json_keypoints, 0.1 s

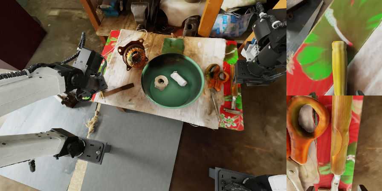R 337 -256 407, 3 -4 -100, 3 -100 5, 45. L 259 304 355, 30 23 -93, 59 -81 0, 43. Camera 56 -1 877, 34 17 -92, 20 -97 -10
{"right": {"points": [334.0, -250.6, 527.2, 336.1, -223.5, 405.9, 338.2, -288.4, 408.8]}, "left": {"points": [222.4, 276.4, 465.7, 277.3, 278.1, 354.4, 240.2, 328.9, 354.7]}}

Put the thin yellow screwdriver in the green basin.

{"right": {"points": [334.8, -262.0, 516.9, 332.9, -229.2, 396.8, 332.3, -295.3, 397.0]}, "left": {"points": [225.5, 275.2, 458.8, 278.2, 275.8, 346.7, 242.4, 326.1, 347.1]}}
